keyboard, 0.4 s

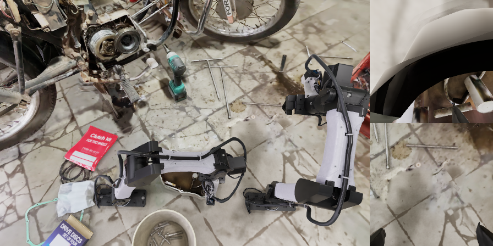R 402 642 424, 1 87 49, 100 1 -3, 92. L 100 896 241, -3 100 9, -100 -4 9, 37. Camera 960, 0 87 49, 100 0 0

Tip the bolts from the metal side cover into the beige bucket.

L> d3 r79 w5 i2 l1 z26
